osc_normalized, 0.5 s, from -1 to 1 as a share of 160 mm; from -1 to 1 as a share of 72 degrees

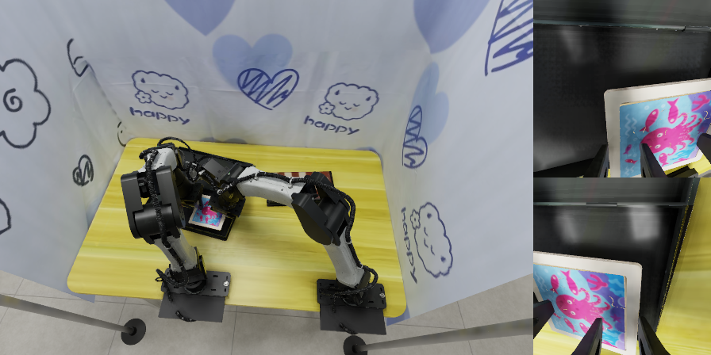R 216 180 61, 4 28 -96, -20 -94 -29, 30. L 233 270 58, -7 -27 -96, -17 -95 28, 26. Camera -185 24 889, 55 2 -83, 7 -100 2

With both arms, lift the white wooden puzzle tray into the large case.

[0.036, 0.133, -0.034, 0.002, -0.003, 0.010, 0.37, 0.019, 0.113, -0.039, -0.006, 0.001, 0.012, 0.42]
